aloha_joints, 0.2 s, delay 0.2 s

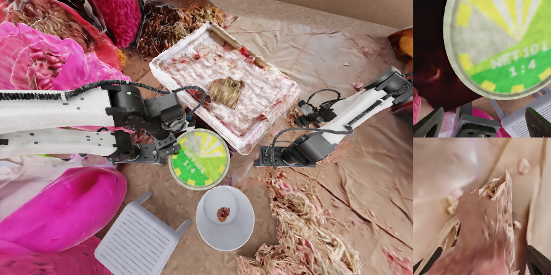R joints -50 162 74 14 -15 -82, 294 -593 83, 38 -4 -93, 51 -83 24, 93. L joints -67 64 35 -56 10 -5, 38 144 401, -13 -14 -98, -87 -45 18, 94. Camera -82 1 896, 27 2 -96, 3 -100 -2
[-1.175, 1.116, 0.607, -0.981, 0.172, -0.095, 1.00, -0.876, 2.821, 1.288, 0.249, -0.263, -1.428, 0.99]

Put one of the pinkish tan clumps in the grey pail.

[-1.175, 1.116, 0.607, -0.981, 0.172, -0.095, 1.00, -0.867, 2.867, 1.310, 0.293, -0.241, -1.405, 1.00]
